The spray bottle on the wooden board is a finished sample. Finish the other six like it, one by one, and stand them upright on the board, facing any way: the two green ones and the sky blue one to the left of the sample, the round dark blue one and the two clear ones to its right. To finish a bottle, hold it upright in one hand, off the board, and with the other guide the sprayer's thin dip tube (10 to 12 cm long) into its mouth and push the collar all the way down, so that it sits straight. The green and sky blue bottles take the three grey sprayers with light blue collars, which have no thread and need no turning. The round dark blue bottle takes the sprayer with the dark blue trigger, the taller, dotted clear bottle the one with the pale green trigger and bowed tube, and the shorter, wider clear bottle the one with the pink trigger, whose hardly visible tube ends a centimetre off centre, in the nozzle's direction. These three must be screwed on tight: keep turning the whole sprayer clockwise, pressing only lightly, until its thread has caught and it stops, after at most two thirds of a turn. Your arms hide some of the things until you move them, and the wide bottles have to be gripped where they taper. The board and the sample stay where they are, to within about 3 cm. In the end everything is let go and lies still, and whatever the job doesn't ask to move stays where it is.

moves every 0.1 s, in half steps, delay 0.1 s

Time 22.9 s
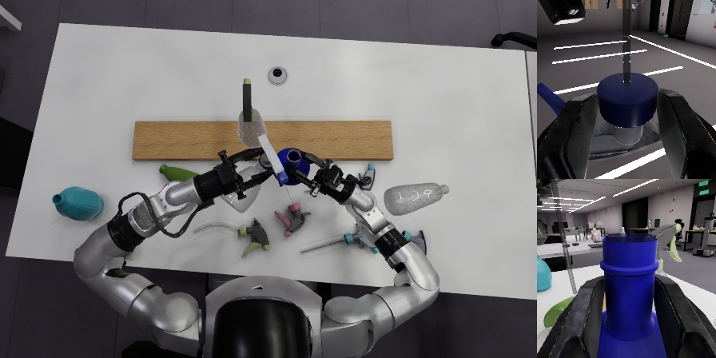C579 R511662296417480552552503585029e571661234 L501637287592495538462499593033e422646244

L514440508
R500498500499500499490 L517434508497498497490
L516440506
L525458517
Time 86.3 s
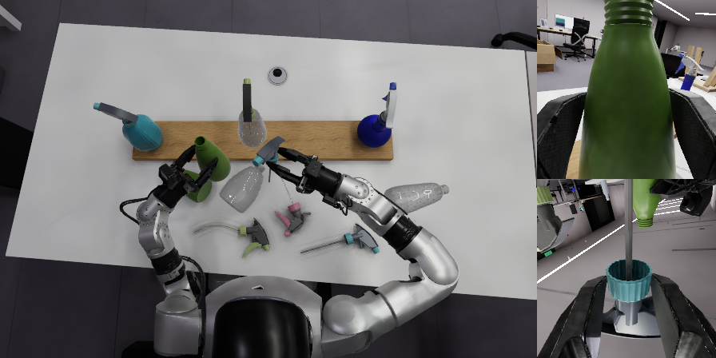C579 R500651293409501541460479411028e572646240 L466666300567487573571482432050e448687226

R491474495514488499490 L532480492517512505490
R494478495513492501490 L527482492514508502490
R494476495513492501490 L522484493511508502490
R493476496513492501490 L524482492513508504490
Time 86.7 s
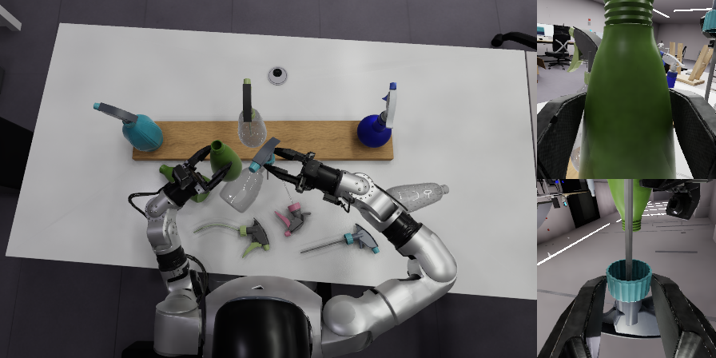C579 R499649291406500533467487407028e572645242 L474664298574485565564490424050e449687227

R494476497513492501490 L520482494513506504490
R494478497510494501490 L515484495511504502490
R494478497510496501490 L513484495510504501490
R494478497509496503490 L511486497510504501490
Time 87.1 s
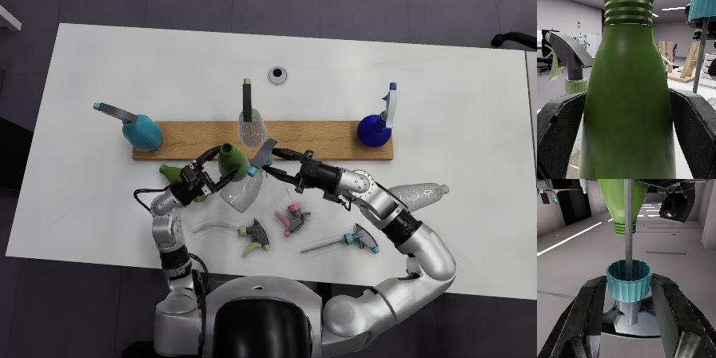C579 R498647291404499529471492405028e571645242 L478663297578484560560495420050e450687227

R494480497509496503490 L510486495510504501490
R496480499509494503490 L508486497508502500490
R497482500507496501490 L504486498506500500490
R499484501 L499486501
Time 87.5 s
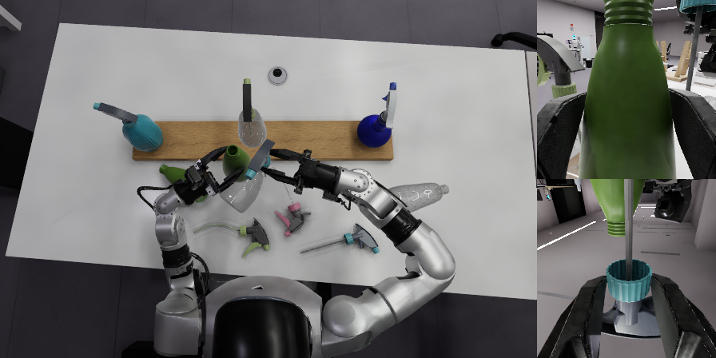C579 R497646290403499526474495404028e571645243 L481663296581483557557497418050e450687228

R499486501 L494486500506498500490
R500488500 L493486502506498500490
R500486503 L492488500506496500490
R501490501 L492488500504496498490
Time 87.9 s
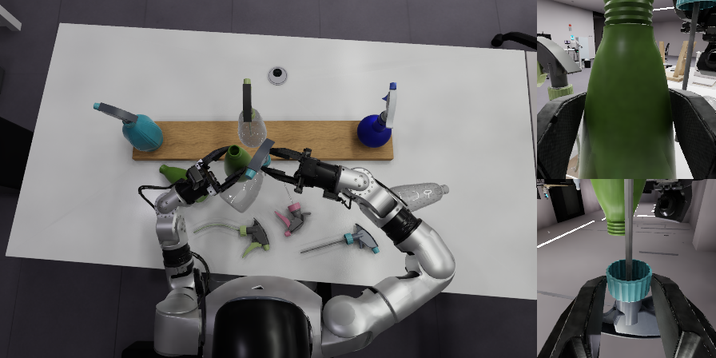C579 R497645290403498526474496403028e571645243 L481663296581483556556498417050e451687228

R501492501 L492490500
L494494500
hold
hold
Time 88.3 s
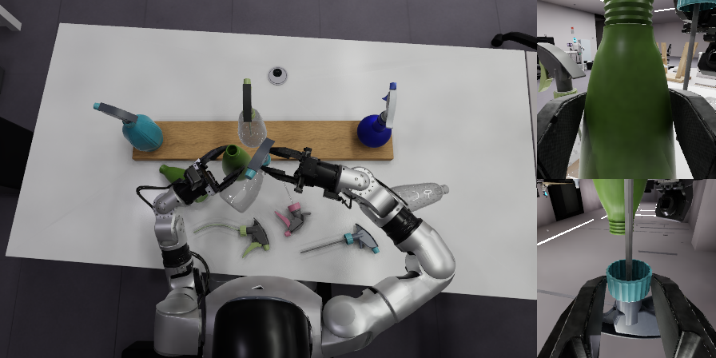C579 R497644290403498525475497403028e571644243 L480661296580482557558499418050e451687228

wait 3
R494470503
R487442505500500503490
R487436505 L500500500501500499490
R489438506493502505490
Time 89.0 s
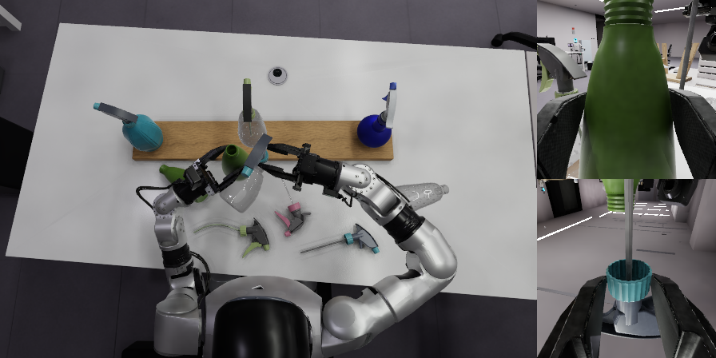C579 R496637290403497525475499403028e570641244 L480661296580482557558499418050e451687228

R488432508492502503490 L500500500501500496490
R489436509494502503490
R488436510494500503490 L499500499
R488434510494500503490
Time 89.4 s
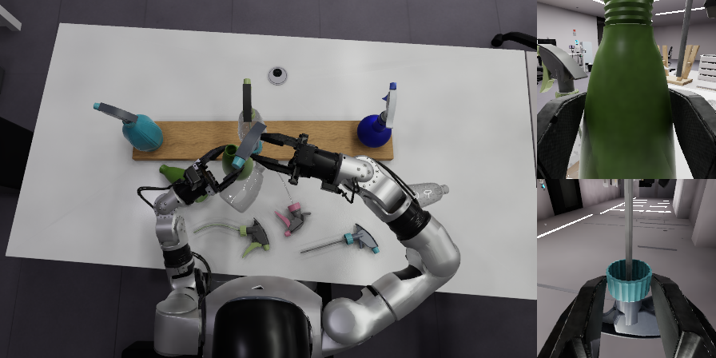C579 R493625291403496525475498403028e568636247 L480661296579480557558499419050e451687228

R488438510493500502490 L500498497500502497490
R474454514493502502490
R458466519493502502490
R448480520
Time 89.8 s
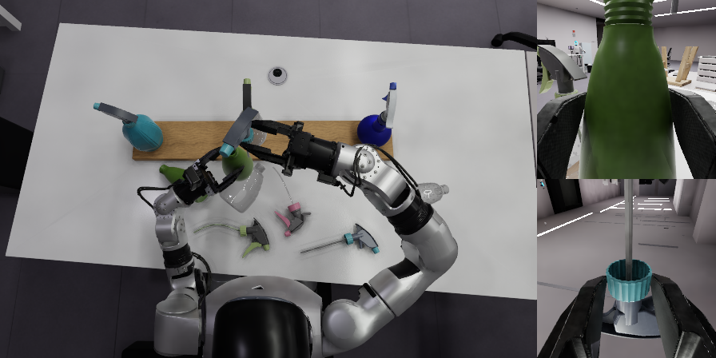C579 R489614292403495525475497403028e564631250 L480661296580479557558498418050e451687228

R454494523
R468516520
R481526515
R492534509
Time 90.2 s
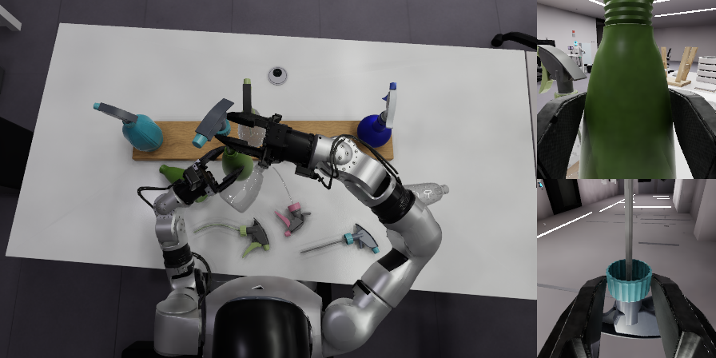C579 R482612294403494525475495403028e559631255 L480661296580479557558498418050e451687228

R494542503
R498558496500488497490 L503500494501510499490
R504570493501476499490 L505498491501518499490
R507578490501468499490 L508496488501524499490
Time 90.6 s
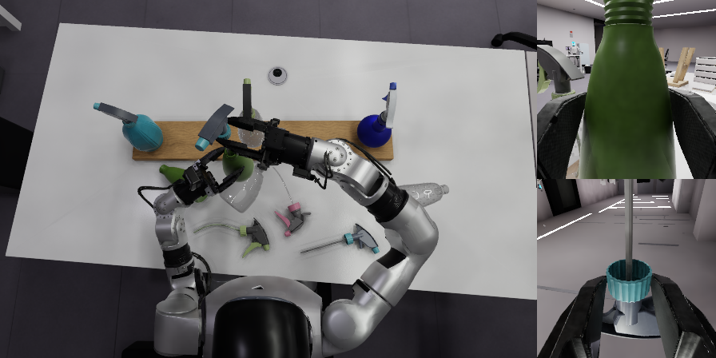C579 R482620294403494522478494403028e559634255 L480661296581479554555498417050e451687228

R508576488501470499490 L508494488500524500490
R504554490501478499490 L505496491500516500490
R504544490501482499490 L505496491500514500490
R503540491501484499490 L505496491500514500490
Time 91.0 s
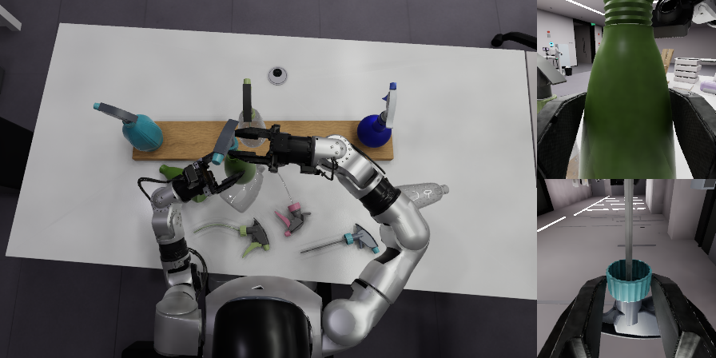C579 R483631293400494506494495400028e559641256 L482661294587478544545497411050e449686231

R503544491500486497490 L507496493501514501490
R501538493500488497490 L505498494501512501490
R500528494499490499490 L504498496499508501490
R500524494500492500490 L503496497501506501490
